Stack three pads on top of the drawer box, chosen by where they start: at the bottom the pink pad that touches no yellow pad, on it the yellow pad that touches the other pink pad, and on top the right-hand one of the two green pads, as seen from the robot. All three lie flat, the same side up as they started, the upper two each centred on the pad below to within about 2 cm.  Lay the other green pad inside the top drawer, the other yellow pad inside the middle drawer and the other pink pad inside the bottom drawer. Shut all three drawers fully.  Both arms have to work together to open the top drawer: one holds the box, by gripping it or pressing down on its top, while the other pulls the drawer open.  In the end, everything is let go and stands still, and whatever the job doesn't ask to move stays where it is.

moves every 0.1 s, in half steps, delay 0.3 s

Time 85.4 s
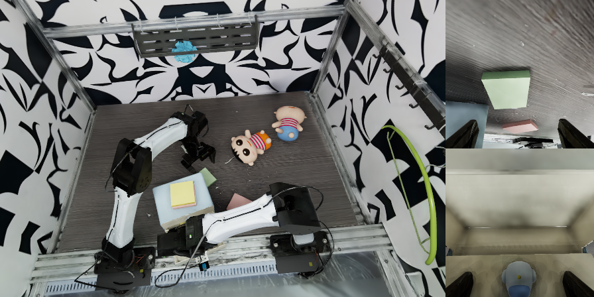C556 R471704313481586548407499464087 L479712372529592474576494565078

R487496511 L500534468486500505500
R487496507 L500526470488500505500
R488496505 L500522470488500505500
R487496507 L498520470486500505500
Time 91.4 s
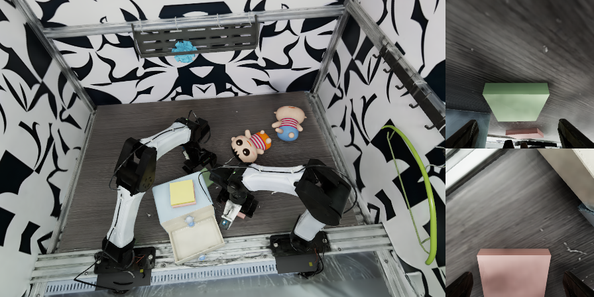C556 R509718333497600496411499545087 L479718368527591468576500565078

hold
R502496502
R502496502
hold
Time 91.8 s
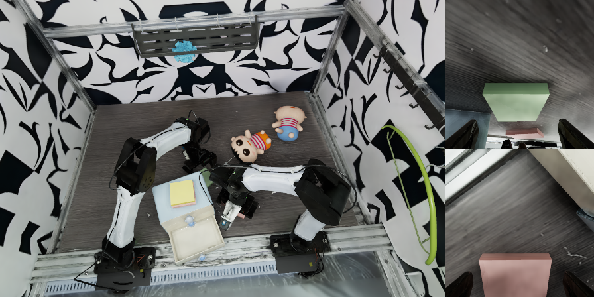C556 R509718332496600493411499546087 L479718368527591468576500565078

hold
hold
hold
hold
R504500498
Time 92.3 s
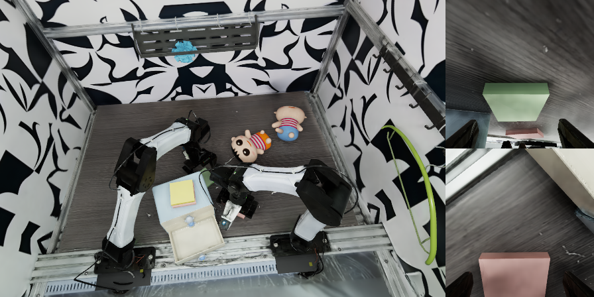C556 R509718332495600494411499546087 L479718368527591468576500565078

R504500494
R504506496
R502510496
R500510498
R496508502
R492504503
R492504503
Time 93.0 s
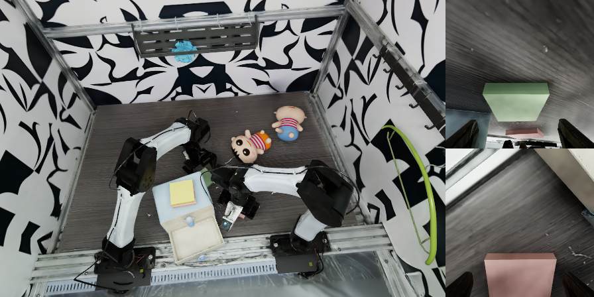C556 R511718331496600493411500546087 L479718368527591468576500565078

R492504503
R492504503
R494504504
R496504502
R500504502
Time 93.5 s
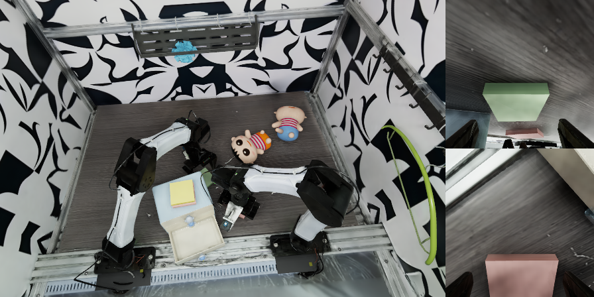C556 R511719331496600493411500546087 L479718368527591468576500565078

R502504500
R502504500
R502504498
hold
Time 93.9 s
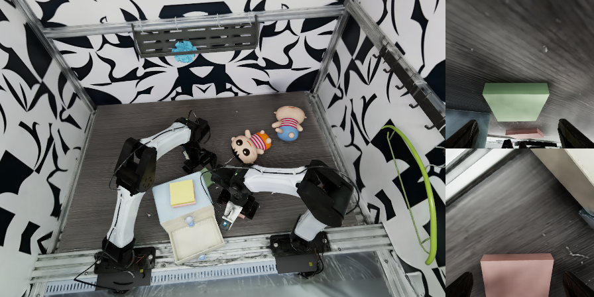C556 R510719332495600494411498546087 L479718368527591468576500565078

hold
hold
hold
R500504500
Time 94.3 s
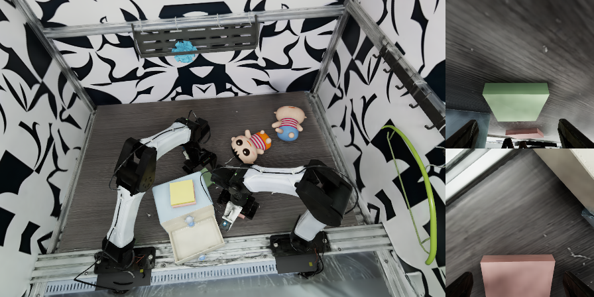C556 R510719332496600494411499546087 L479718368527591468576500565078

R500508500
R500512498
R498516498
R496516498502498500500
R494514500
R494508500
R494502502
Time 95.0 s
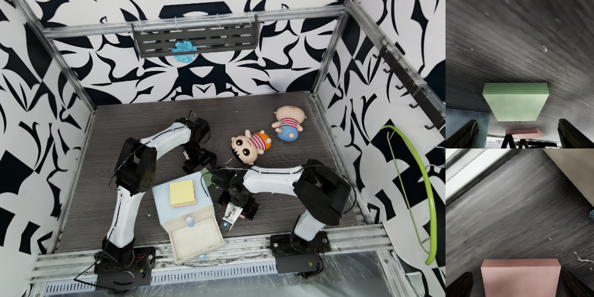C556 R511721331496600494412500547087 L479718368527591468576500565078

R496500500
hold
hold
hold
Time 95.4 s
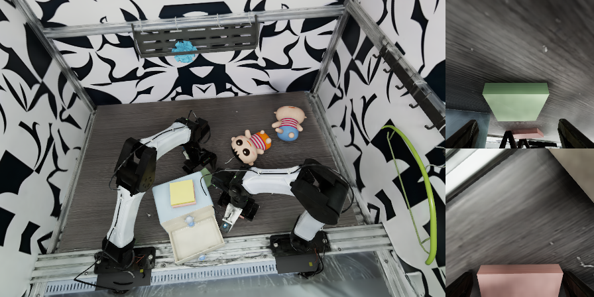C556 R510723331496600494411499546087 L479718368527591468576500565078

hold
hold
R500500500500500500472
R500500500500500500472
R500500500500500500485
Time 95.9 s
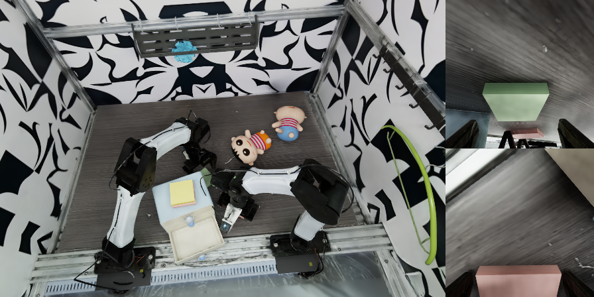C556 R510723331496600495411499546087 L479718368527591468576500565078

R500500500500500500486
R500492500500500500486
R500484500500500500486
R502460500
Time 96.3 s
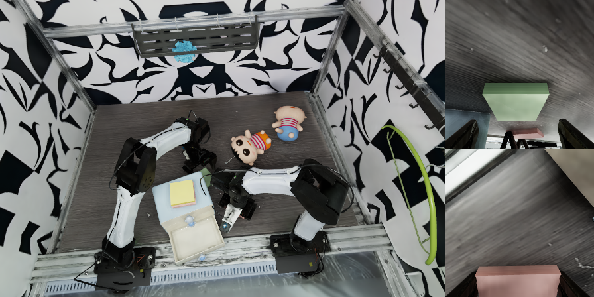C556 R510723331496600495411499546073 L479718368527591468576500565078

R502436500
R507416484498490504490
R510406471498482506490
R516420441496472506490
R518434421492464503490
R513452425490466503490
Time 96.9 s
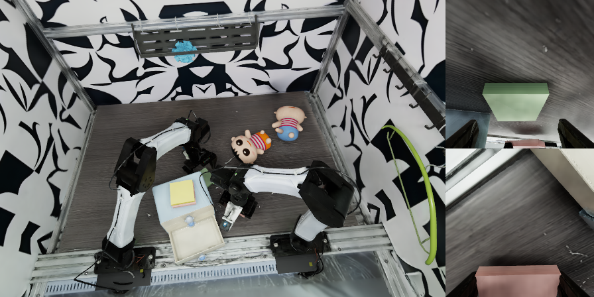C556 R510716331496600495411498545073 L479718368527591468576500565078

R503458424488466501490
R492460421488466501490
R485460427488468503490
R469456430488468505490
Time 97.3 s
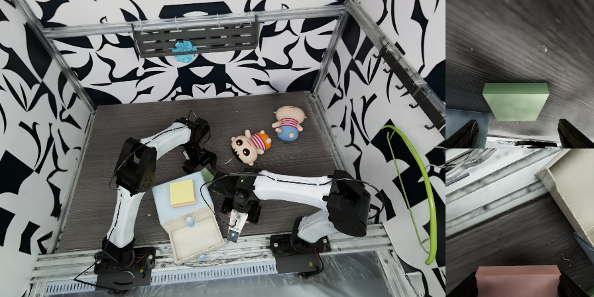C556 R512707321495600493404497529073 L479718368527591468576500565078

R459456433488468505490
R456460439488470503490
R448466440486470501490
R444468442486470499490
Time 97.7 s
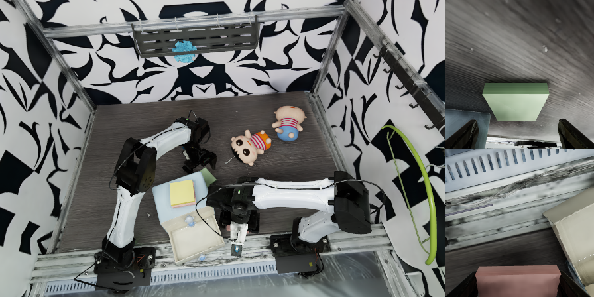C556 R509703310497599489401498511073 L479718368527591468576500565078

R442468444486468499490
R434470447486468499490 L500504500
R437474453486468499490 L500506500
R441478458486470497490 L500508500
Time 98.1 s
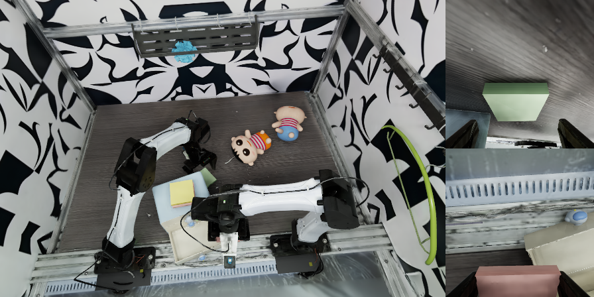C556 R500700301500599484400499495073 L479718368527591468576500565078

R460482467488476497490 L498508500
R472488476488478497490 L498512500
R477492480488480497490 L498514498
R475494484488480497490 L498516498500502502500
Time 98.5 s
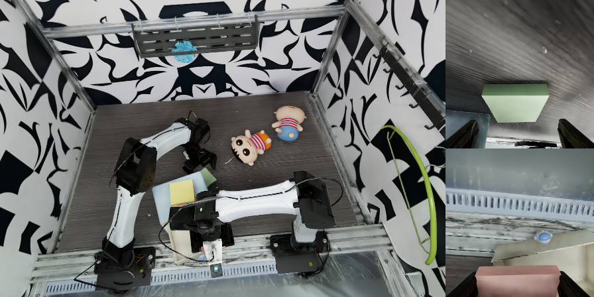C556 R489698295503598481402499481073 L479718368527591468576500565078

R475494484490482497490 L500516500
R481492485490484497490 L500514500
R485490485490486497490 L498516500
R487490485490486497490 L496518500
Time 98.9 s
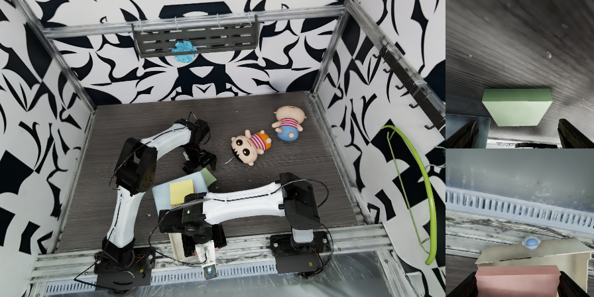C556 R484699293506598479404500473073 L479720368527591468576500565078

R487490487492488497490 L496518500
R487492487492488497490 L496518498
R493490487492490499490 L496518498
R499490490492494499490 L496516498
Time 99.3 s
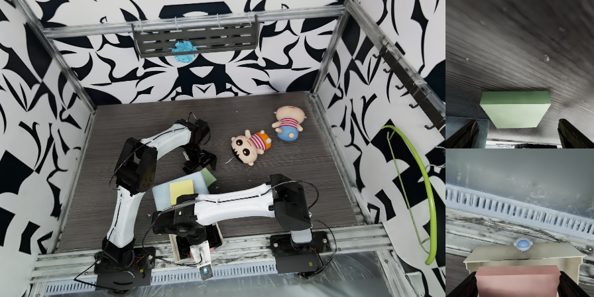C556 R481699292508597478405500467073 L479720368528591469576499565078

R501488490492496499490 L496514498
R501488490494496498490 L496514498
R501488492494496498490 L496514498
R501488492494496500490 L498512498
